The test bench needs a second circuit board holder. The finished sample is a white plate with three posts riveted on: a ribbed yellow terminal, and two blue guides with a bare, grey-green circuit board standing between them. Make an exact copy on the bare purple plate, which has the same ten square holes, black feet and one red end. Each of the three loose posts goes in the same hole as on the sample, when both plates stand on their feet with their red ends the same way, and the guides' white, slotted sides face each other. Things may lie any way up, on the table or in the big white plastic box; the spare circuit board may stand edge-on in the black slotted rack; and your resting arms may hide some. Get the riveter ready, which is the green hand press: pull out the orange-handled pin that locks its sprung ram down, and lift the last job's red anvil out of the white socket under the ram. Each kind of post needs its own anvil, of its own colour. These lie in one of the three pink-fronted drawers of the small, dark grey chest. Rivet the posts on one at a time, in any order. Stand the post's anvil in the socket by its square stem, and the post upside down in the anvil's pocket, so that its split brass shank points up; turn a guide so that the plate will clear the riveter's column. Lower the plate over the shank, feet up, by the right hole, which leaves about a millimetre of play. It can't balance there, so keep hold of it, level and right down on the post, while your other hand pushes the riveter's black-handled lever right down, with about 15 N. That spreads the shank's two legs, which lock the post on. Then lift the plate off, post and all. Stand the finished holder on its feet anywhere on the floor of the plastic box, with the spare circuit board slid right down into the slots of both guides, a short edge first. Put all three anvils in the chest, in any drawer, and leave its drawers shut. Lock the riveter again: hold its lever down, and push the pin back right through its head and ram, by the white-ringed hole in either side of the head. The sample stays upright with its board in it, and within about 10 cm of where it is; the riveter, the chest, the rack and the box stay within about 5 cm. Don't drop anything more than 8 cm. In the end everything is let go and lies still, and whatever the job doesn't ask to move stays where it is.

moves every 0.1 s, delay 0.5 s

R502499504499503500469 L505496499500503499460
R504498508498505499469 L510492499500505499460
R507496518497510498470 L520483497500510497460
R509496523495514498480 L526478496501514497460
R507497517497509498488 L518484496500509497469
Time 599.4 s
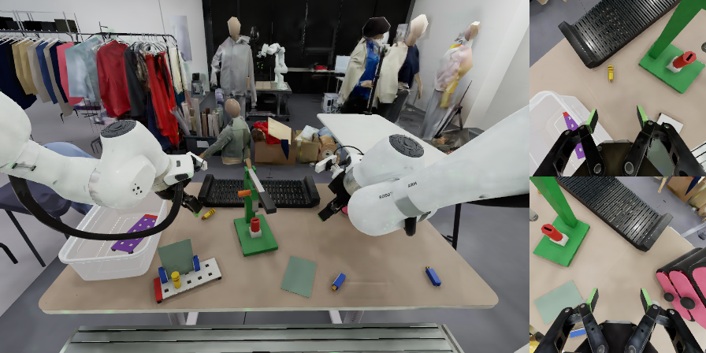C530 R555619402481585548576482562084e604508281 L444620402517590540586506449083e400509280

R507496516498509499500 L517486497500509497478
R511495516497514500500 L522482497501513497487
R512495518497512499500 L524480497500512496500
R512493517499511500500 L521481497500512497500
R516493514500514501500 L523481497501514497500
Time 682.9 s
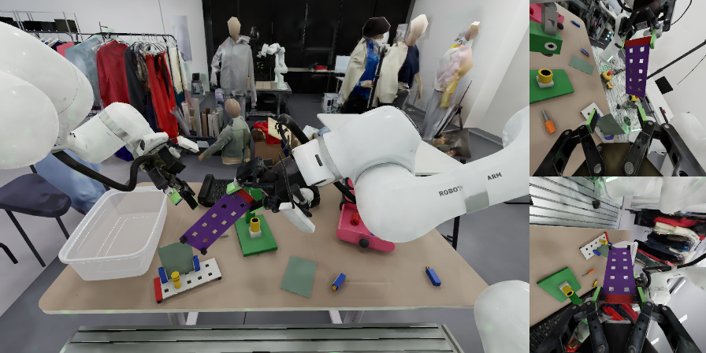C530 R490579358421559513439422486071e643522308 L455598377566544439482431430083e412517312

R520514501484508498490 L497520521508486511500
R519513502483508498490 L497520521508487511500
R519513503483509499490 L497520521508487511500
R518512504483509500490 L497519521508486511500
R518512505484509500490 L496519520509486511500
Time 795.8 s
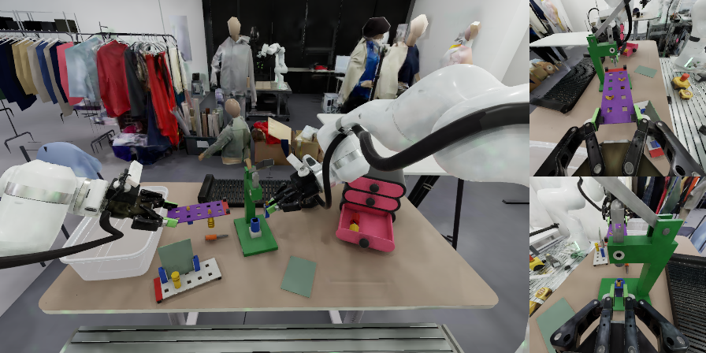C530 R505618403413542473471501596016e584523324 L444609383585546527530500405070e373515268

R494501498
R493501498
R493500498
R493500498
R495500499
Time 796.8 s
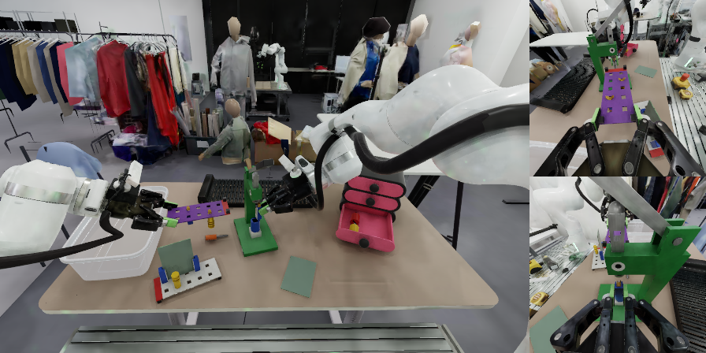C530 R499618402413542473471501596016e582523324 L444609383585546527530500405070e373515268

R501505500
R500506500
R500506500
R500506500
R500506500
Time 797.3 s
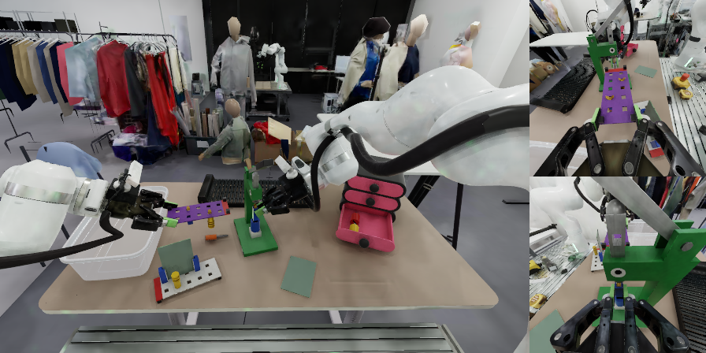C530 R496619401413542473471501596016e581523324 L444609383585546527530500405070e373515268

R500505500
R500506500
R500506500
R500506500
R499505500
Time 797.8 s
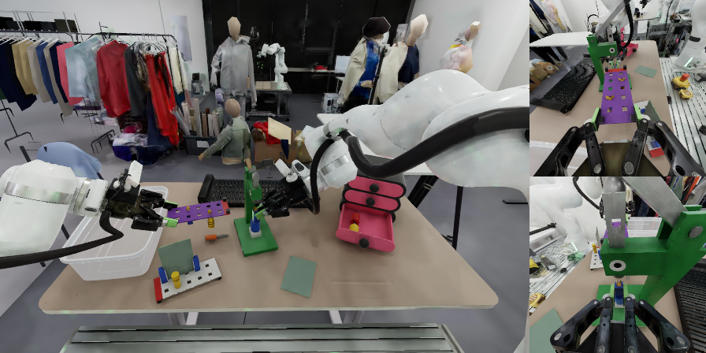C530 R497622401413542473471501596016e580524325 L444609383585546527530500405070e373515268

R499504500
R500502500
R501502499
R500502499
R500502499
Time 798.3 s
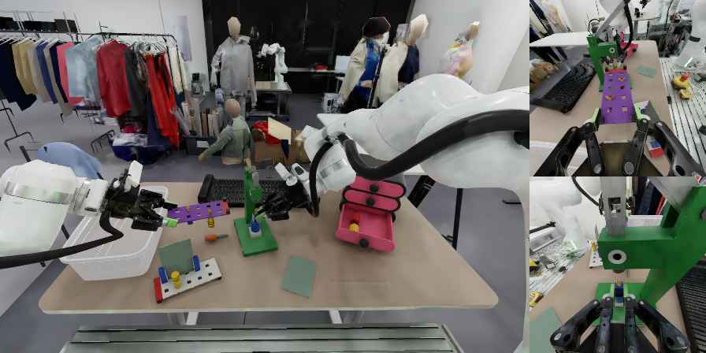C530 R497625401413542474471501596016e580525326 L444609383585546527530500405070e373515268

R500502499
R501502499
R501502499
R500502499
R500502499500500499515
R500502499500500499515
R500502499500500499515
R501502500501500499508
R501502501
R501502500
hold
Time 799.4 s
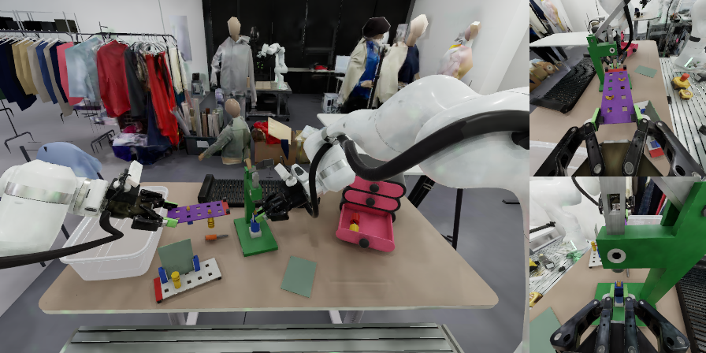C530 R496625401413542473471501596023e580525326 L444609383585546527530500405070e373515268

hold
R501502500
R501502500
R501502500
R505499501 L504499499499501502490
R510497503 L509499497497501503490
R520492506 L520498495494502506490
R526486507 L527498494493503509490
R525475505500499499500 L533501494494502508490
R522470502500499497500 L534505495496501506490
